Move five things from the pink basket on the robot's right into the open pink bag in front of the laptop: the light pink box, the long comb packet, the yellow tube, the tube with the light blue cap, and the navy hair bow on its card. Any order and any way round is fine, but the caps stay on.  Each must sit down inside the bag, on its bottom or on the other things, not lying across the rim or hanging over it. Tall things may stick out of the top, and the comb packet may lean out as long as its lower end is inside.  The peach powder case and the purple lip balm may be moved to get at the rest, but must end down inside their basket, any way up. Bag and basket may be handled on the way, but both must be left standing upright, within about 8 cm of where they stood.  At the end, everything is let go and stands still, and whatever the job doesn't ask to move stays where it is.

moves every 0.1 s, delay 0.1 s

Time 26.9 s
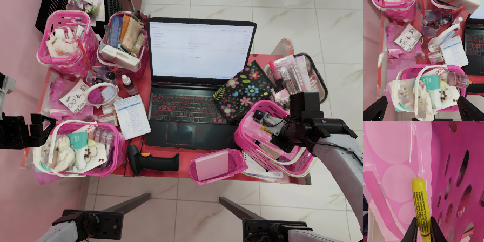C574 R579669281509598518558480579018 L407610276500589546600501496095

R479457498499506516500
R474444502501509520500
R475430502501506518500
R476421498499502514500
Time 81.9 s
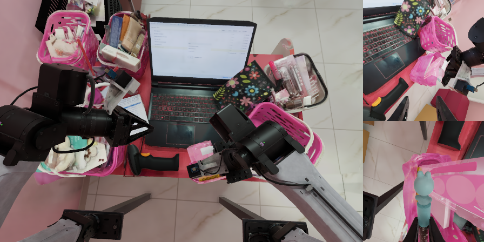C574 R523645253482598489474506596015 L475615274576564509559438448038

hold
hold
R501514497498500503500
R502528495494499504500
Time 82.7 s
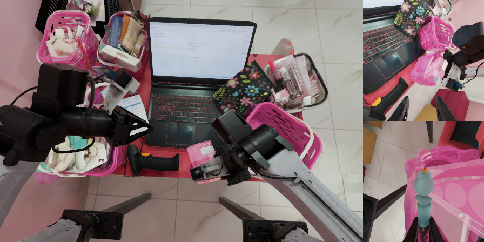C574 R524655249479596481471512595015 L475615274576564509559438448038

R498520503497500503500
R498517504
R499514503
R500512503
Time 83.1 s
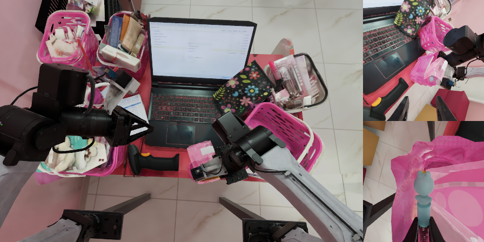C574 R524661249477595479470514594015 L475615274576564509559438448038

R501512502
R501512502
R501512502498501500500
R501510502
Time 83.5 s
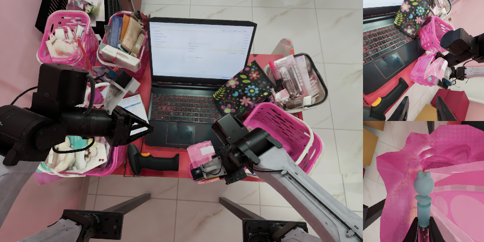C574 R524664249476595479469513594015 L475615274576564509559438448038

R501507502
R502505501
R502503501498501500514
R502503501498501500510
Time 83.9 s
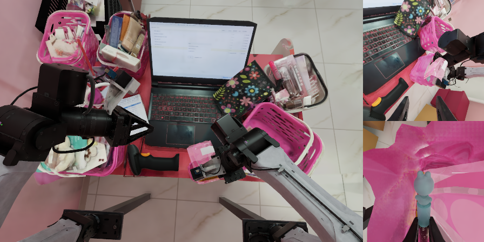C574 R524666250476595479469513594015 L475615274576564509559438448038

R502503501498501500505
R503503501
R502502500
R502501500
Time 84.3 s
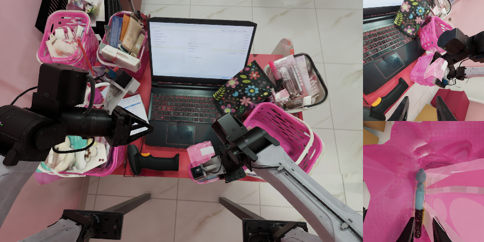C574 R524666250476594478470514594025 L475615274576564509559438448038

hold
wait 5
R501478503506501496500
R502456507512503493500
R509438515517508492500
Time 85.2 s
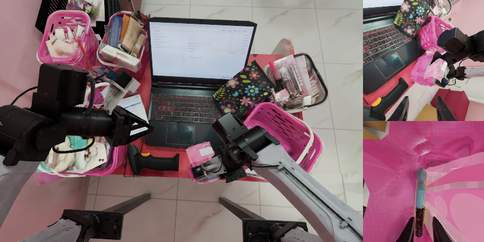C574 R524665250477595478470515594025 L475615274576564509559438448038

R515427518519513493500
R531443517513519493506
R541462515507523492506
R537481510503520492500
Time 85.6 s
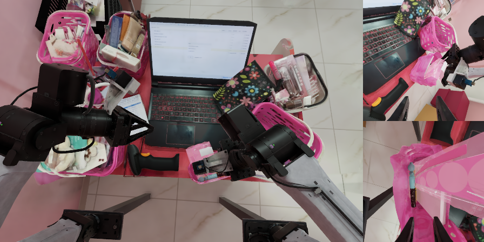C574 R526647255478597495477500597027 L475615274576564509559438448038

R536486510502520493506
R537485513503520495506
R530484513504517497500
R533484515505519496507
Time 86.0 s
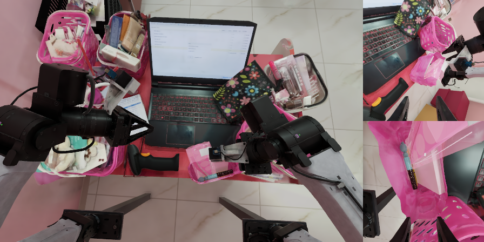C574 R540645259484599496501504600035 L475615274576564509559438448038

R534483515505519496507
R528485512506516496500
R533485514506518496507
R536485515505520495507
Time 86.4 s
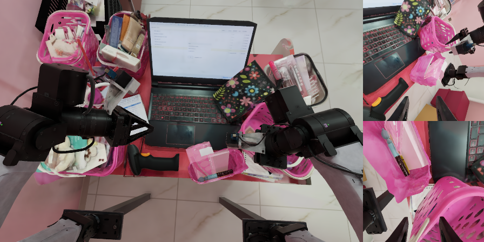C574 R550643263487599498519504598043 L475615274576564509559438448038

R529485513505516496500
R533485515505518495506
R535488515503519495506
R529490513502516496500
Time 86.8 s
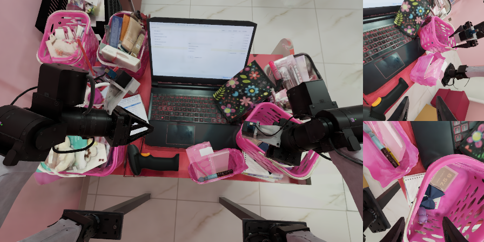C574 R559640266489599502535502593052 L475615274576564509559438448038

R532501513500518495508
R532511512499520495508
R526511510499516496500
R519522507498513496506
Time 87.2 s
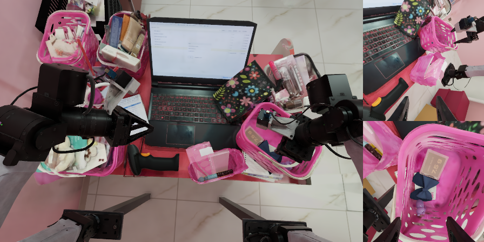C574 R569641269491600501552504586061 L475615274576564509559438448038

R511532504497509497506
R507538503496508498500
R507529506499507498500
R506523509501506498506
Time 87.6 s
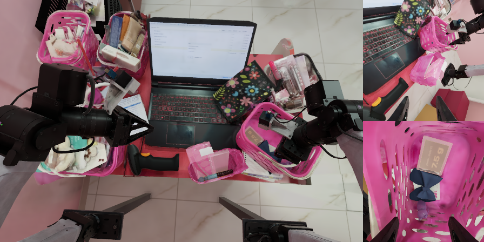C574 R572651267491599494558510580066 L475615274576564509559438448038

R505519509502505498506
R504520507501505498500
R504519506501505499500
R503515506501504499500
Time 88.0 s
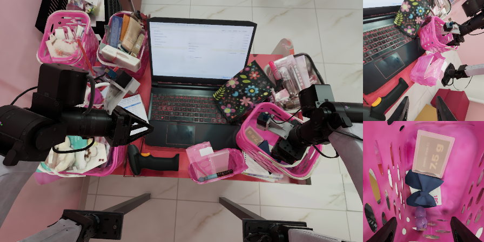C574 R573658267491599492561512578072 L475615274576564509559438448038

R503512506502504499500
R502510506502503499500
R502510505501503499500
R502510504500503499500
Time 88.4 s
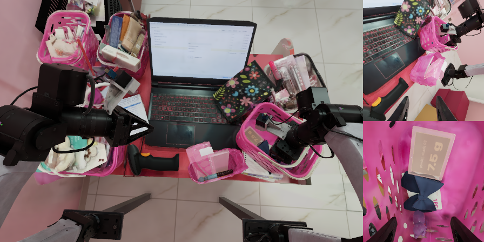C574 R573662268491599491562513577072 L475615274576564509559438448038

R502510503500504499500
R501507502500503499500
R501504502501503499500
R501502502
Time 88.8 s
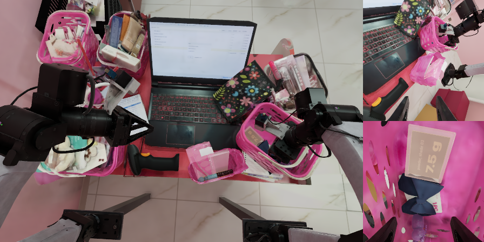C574 R573664268491599490563513576072 L475615274576564509559438448038

R501501502
R501501503
R501500503
R501500503
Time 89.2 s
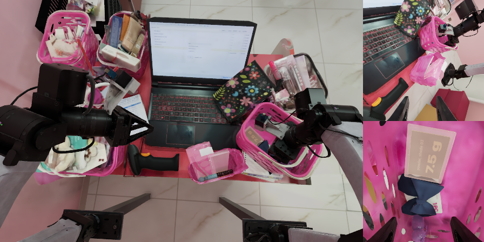C574 R573665268491599491564513576072 L475615274576564509559438448038

hold
hold
hold
hold
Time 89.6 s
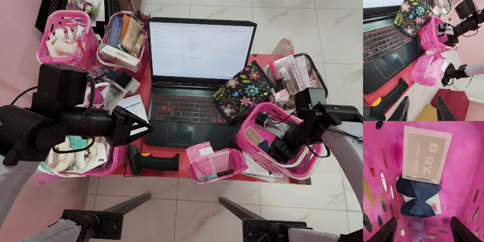C574 R573665269491599492565513575072 L475615274576564509559438448038

hold
R500511498
R500519497499500498500
R499524497
R500518502
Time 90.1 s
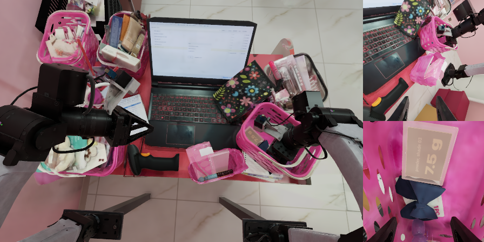C574 R573668267491599490565513574072 L475615274576564509559438448038

R500516504
R499515503
R499514502
R499511502
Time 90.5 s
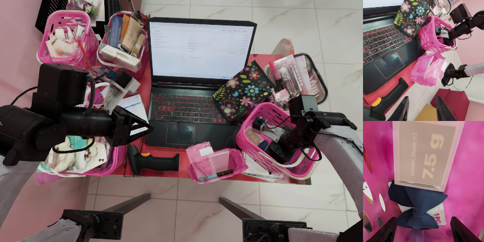C574 R573672267491599491566513574072 L475615274576564509559438448038

R499509503
R499509502
R499511500
R498512499
